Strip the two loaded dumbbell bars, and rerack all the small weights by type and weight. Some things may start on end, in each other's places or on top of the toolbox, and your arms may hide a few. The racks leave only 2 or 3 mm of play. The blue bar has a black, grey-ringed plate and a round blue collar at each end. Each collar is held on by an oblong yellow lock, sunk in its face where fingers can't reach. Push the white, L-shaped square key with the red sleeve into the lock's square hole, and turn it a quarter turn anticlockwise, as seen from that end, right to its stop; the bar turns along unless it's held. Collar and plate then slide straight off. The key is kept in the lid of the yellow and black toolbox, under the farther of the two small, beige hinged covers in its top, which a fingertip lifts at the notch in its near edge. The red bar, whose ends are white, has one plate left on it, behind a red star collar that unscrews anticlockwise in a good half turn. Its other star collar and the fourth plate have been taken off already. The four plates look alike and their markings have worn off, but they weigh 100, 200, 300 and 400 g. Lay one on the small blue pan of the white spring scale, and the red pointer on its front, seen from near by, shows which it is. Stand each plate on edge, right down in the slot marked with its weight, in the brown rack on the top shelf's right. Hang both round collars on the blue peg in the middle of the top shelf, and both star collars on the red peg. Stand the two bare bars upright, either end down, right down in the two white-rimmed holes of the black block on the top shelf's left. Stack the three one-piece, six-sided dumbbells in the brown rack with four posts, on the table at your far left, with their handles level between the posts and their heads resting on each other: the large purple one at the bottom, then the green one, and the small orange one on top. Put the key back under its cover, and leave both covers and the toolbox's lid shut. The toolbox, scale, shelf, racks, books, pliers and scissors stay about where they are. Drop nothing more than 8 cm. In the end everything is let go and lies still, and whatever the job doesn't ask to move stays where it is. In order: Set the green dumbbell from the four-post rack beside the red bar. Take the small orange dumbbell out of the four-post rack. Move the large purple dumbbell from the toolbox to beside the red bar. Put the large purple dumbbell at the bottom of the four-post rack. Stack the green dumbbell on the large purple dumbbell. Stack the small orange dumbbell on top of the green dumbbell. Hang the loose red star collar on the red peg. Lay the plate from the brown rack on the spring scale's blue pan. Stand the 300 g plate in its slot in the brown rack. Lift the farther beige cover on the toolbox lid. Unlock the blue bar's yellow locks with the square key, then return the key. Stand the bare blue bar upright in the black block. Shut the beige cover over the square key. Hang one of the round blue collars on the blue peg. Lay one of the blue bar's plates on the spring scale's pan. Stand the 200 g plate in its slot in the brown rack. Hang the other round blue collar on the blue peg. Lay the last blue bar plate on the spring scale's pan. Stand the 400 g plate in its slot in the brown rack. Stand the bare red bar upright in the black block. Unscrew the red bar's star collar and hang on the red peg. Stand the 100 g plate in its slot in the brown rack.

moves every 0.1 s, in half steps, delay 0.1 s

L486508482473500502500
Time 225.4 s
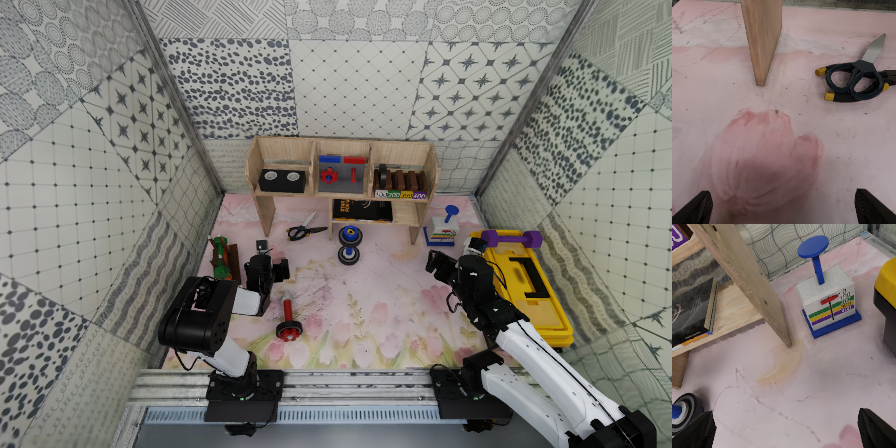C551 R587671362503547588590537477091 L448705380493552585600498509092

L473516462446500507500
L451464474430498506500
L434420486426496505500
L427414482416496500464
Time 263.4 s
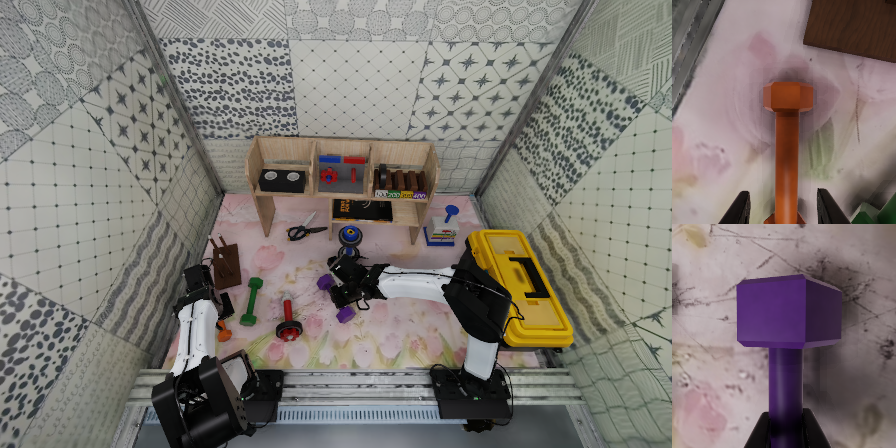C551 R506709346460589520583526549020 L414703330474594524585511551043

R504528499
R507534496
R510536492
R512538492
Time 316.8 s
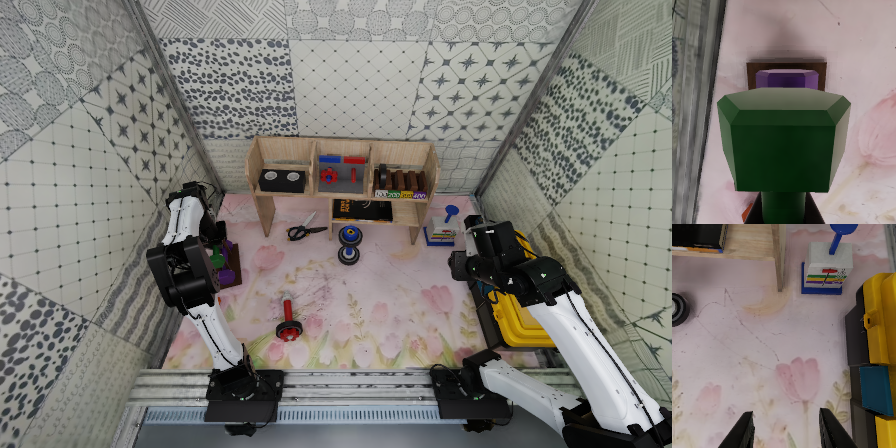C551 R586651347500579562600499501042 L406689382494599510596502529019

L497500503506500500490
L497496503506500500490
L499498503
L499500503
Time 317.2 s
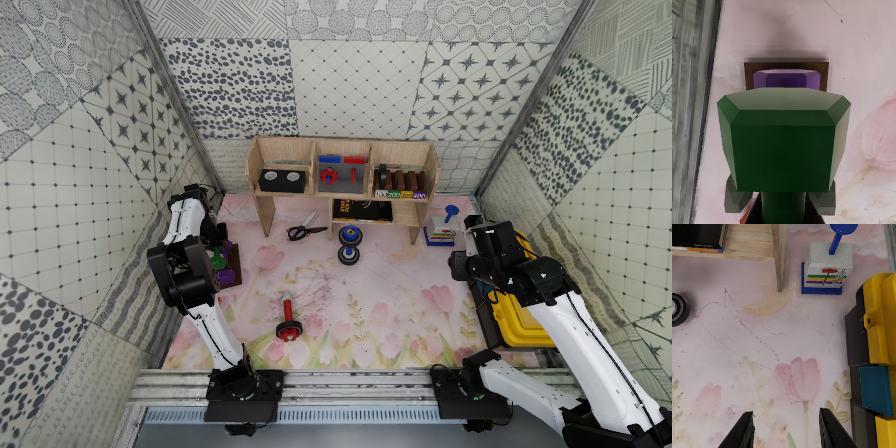C551 R586651347500579562600499501042 L406691382494599510596503529019

L499502503
L499502503504500501490
L499500503
L499502503
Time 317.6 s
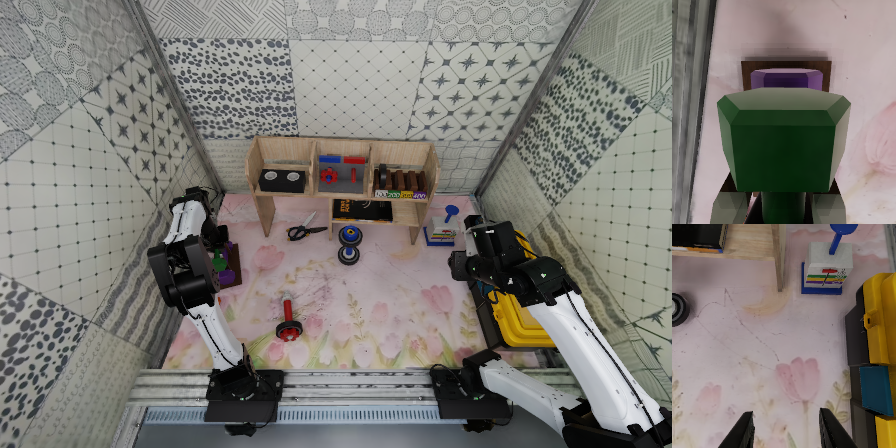C551 R586651347500579562600499501042 L406694382494599510596503529019

L498506501502500499490
L498506501
L498508501
L499514498499500498490
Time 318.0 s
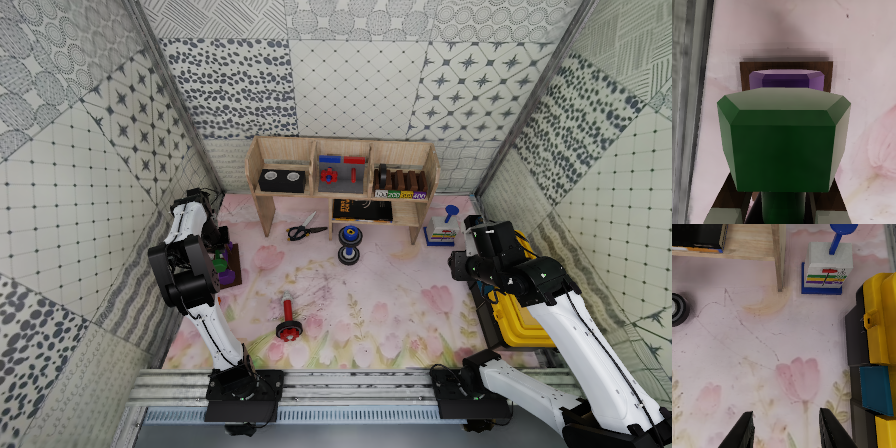C551 R586651347500579562600499501042 L407695381494599510596503529019

L499512498
L500512500
L500516500
L501520497499500496490
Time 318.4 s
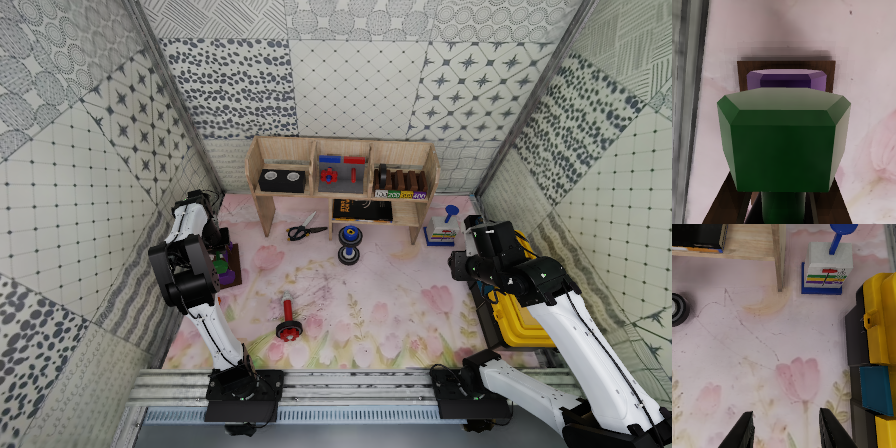C551 R586651347500579562600499501042 L407697381494599510596503529019

L501520497
L499520498
L499516498
L499516498
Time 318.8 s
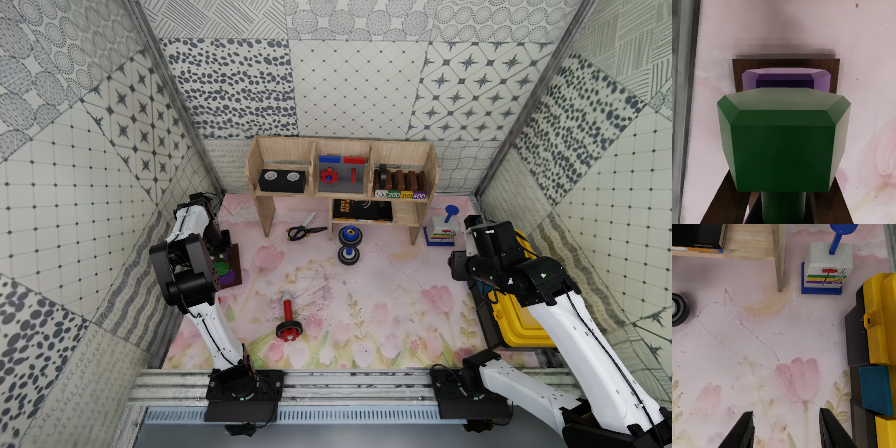C551 R586651347500579562600499501042 L407700381494599509596503529019

L499518496
L501524496
L500500500500500500490
L500500500
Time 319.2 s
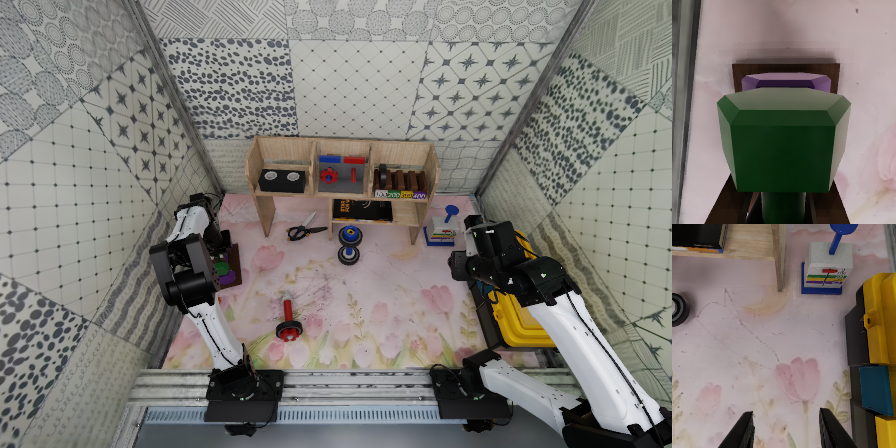C551 R586651347500579562600499501042 L406700382494599510596503529019

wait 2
L501502496497500499514
L503502491497500497511
L506474487497500497509
L509448482
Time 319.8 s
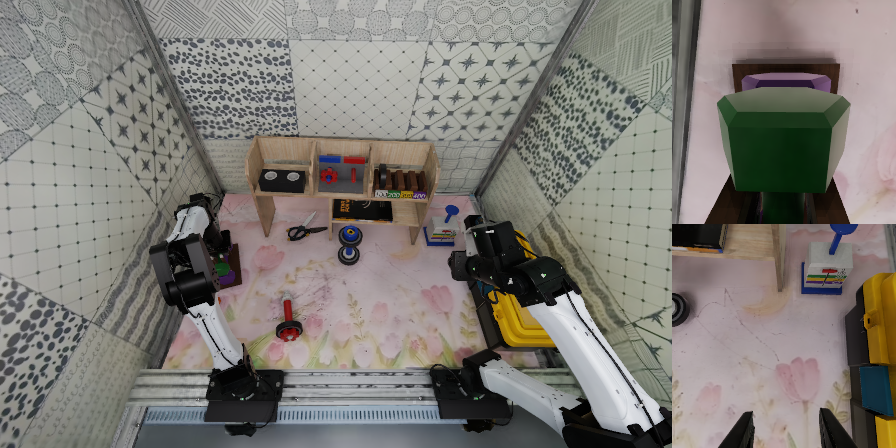C551 R586651347500579562600499501042 L406700382494599510596503529030

L512414477497500497500
L515390474497500499500
L510370461
L509364449499496498500
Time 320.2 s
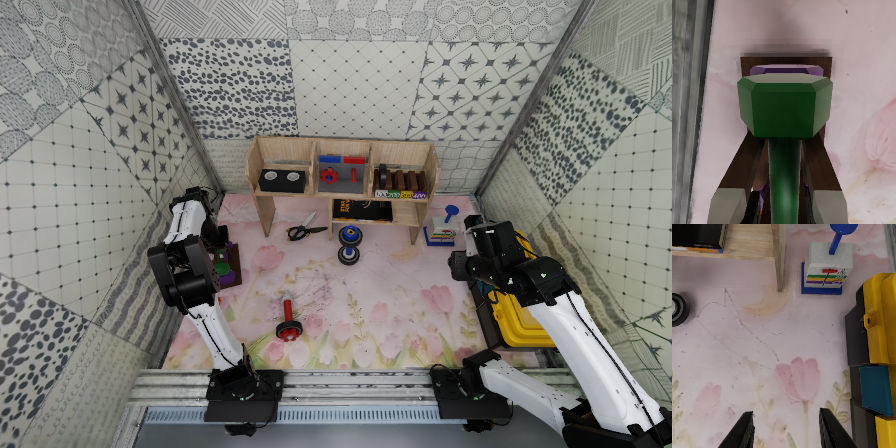C551 R586651347500579562600499501042 L407691381495599509596503529030

L504360427501494497526
L501358411504490499526
L494390403508488499514
L492420406513486502500
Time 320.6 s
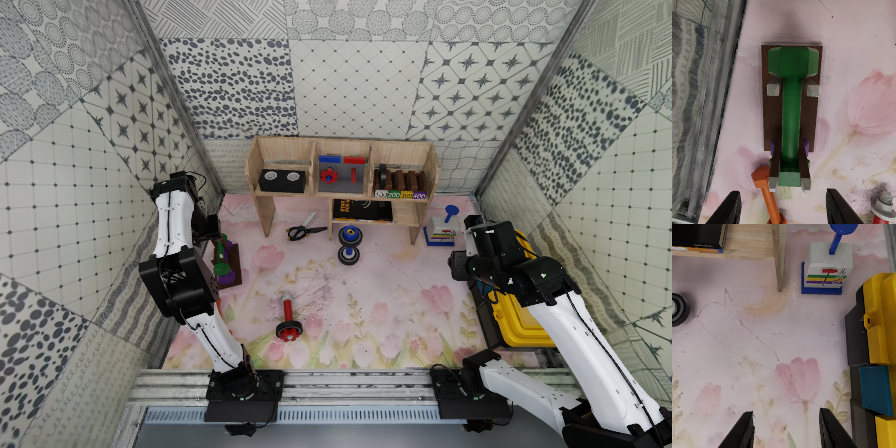C551 R586651347500579562600499501042 L407671374493599512595503532055

L499484408516488503500
L507536412515490501500
L513578412513490502500
L511592418518490505500
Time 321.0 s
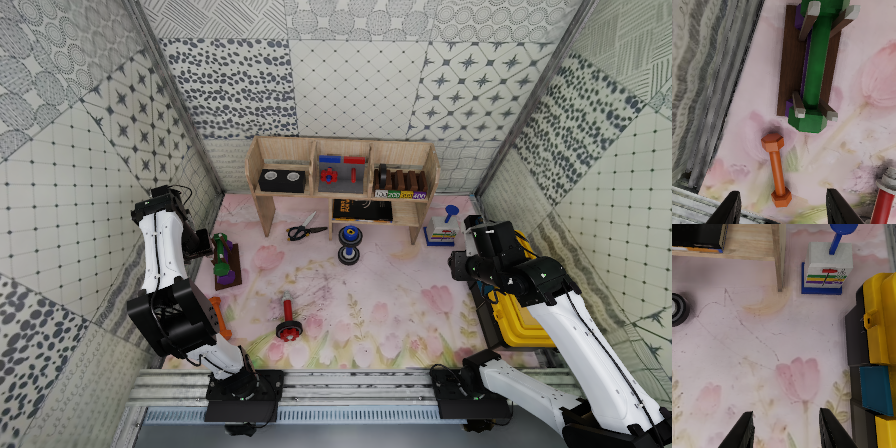C551 R586651347500579562600499501042 L407670356491599515592502539055

L513598418518488505500
L511596418521486506500
L513598424514486504500
L518602427506486500500
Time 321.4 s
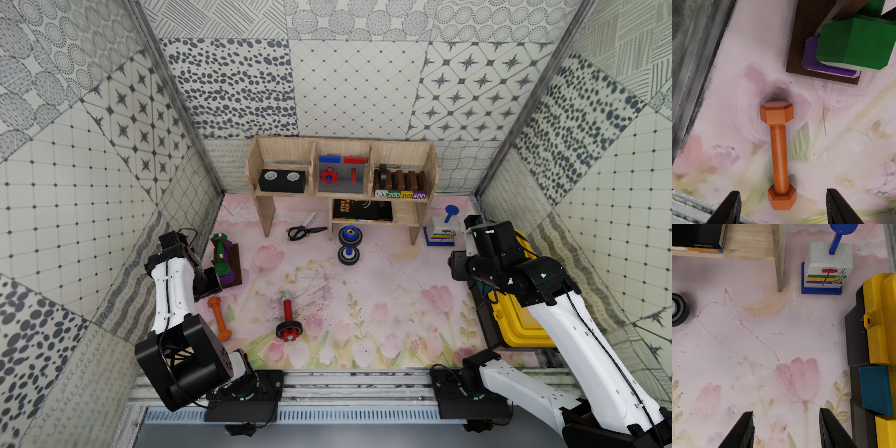C551 R586651347500579562600499501042 L412689337490598515588501547055

L508584466504494499500
L499568498
L490534520509500503500
L490516520509502503500
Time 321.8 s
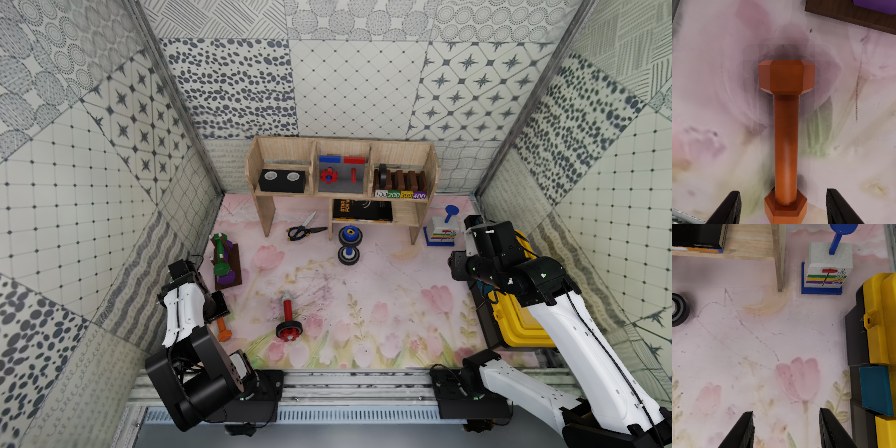C551 R586651347500579562600499501042 L415703328491599513586501550055

L494502515507500502500
L498502507
L503502503
L503502501
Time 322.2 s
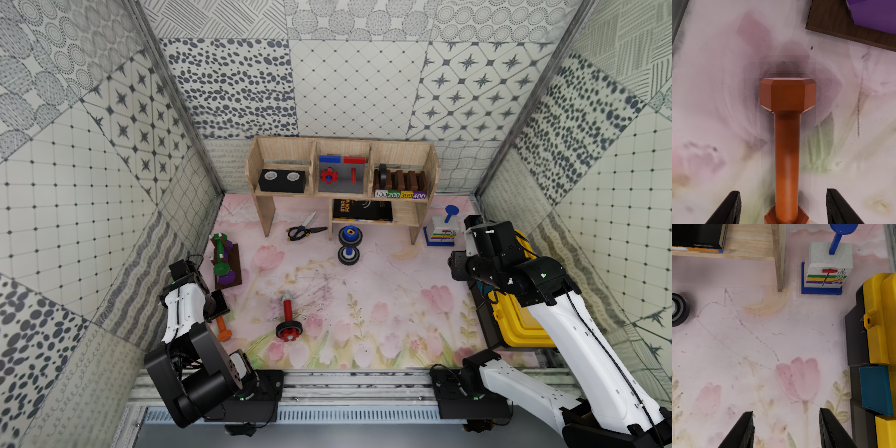C551 R586651347500579562600499501042 L413704330489598515586502550055

L504504501
L504504499
L504502499
hold
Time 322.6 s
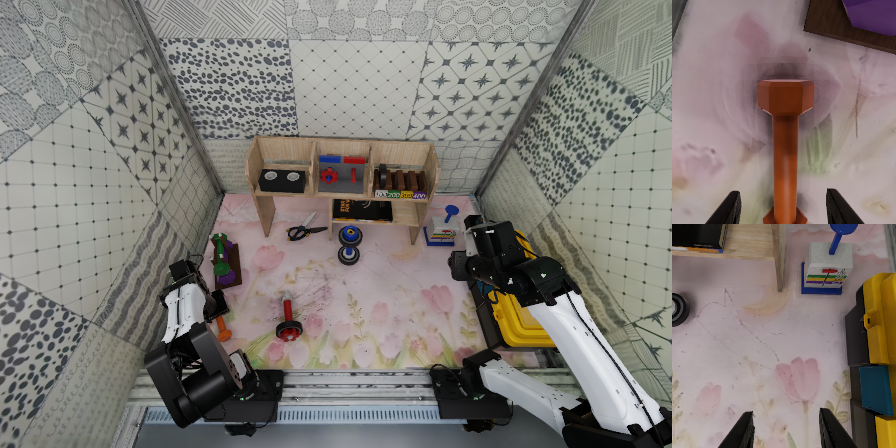C551 R586651347500579562600499501042 L414704331490598516586501550055

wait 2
L498508501
L496514506
L498528507496500499500
L498534507494500500500
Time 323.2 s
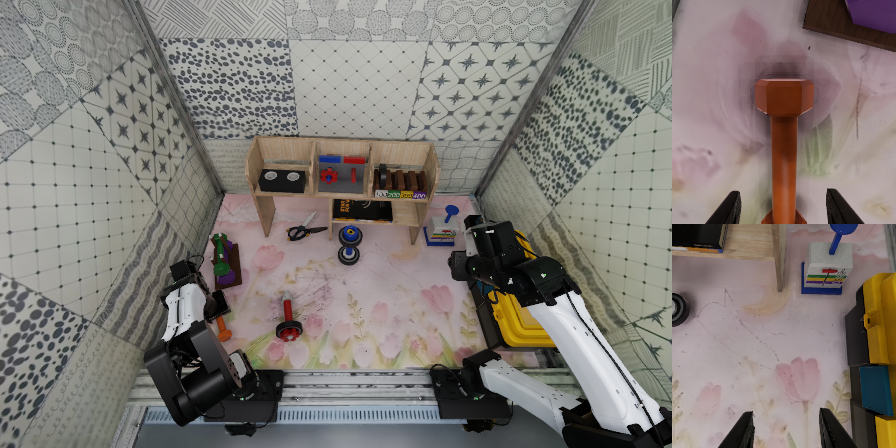C551 R586651347500579562600499501042 L414706331491598515586500550055

L497532505
L496524506
L492518507
L492518509
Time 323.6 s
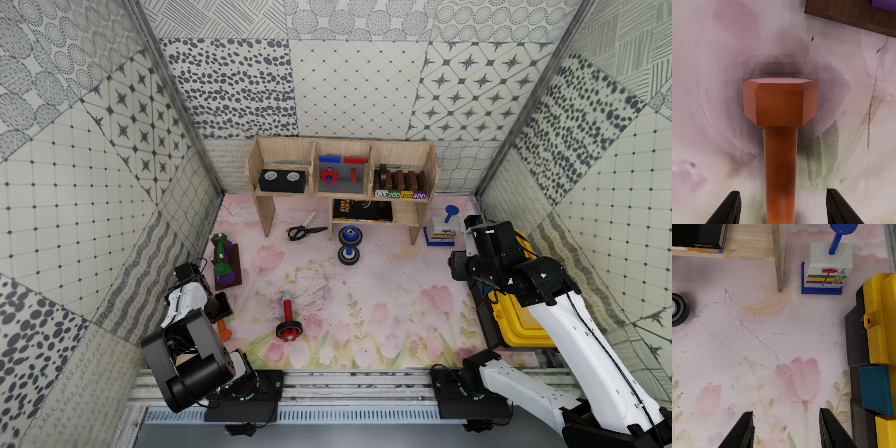C551 R586651347500579562600499501042 L414711331492599513586500551055

L494518506
L495512504
L493510504
L494510506
